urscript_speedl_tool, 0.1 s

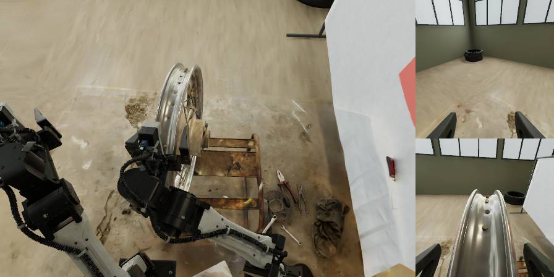R -102 518 311, 12 1 99, 99 -4 -12, 93. L -424 485 319, -54 1 84, 84 1 54, 65. Camera 1316, 0 87 49, 100 0 0

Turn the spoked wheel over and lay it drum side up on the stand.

speedl(in_tool([0.004, 0.006, 0.003, 0.00, 0.00, 0.00]), a=5) # right
rq_move(11) # right
speedl(in_tool([0.002, -0.005, -0.007, 0.03, -0.03, 0.00]), a=5) # left
rq_move(76) # left
